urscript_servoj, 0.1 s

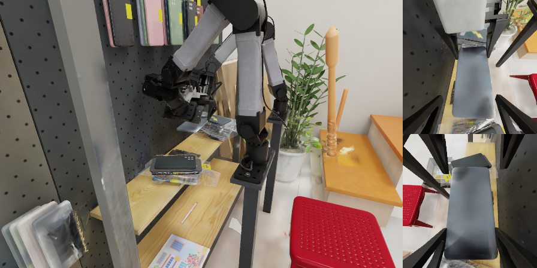R joints 25 109 64 -28 -38 -65, 298 8 152, -7 66 -75, 100 8 -2, 81. L joints -2 95 49 -30 48 78, 292 118 181, 12 -74 -66, -99 -10 -8, 92. Camera -101 809 448, 40 -83 -39, -90 -43 -1
servoj([0.4362, 1.9087, 1.1173, -0.4939, -0.6614, -1.1283]) # right
rq_move(30) # right
servoj([-0.0386, 1.6528, 0.8541, -0.5251, 0.8373, 1.3615]) # left
rq_move(1) # left

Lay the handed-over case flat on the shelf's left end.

rq_move(61) # right
servoj([-0.0295, 1.7003, 0.8529, -0.5214, 0.8304, 1.3617]) # left
rq_move(0) # left
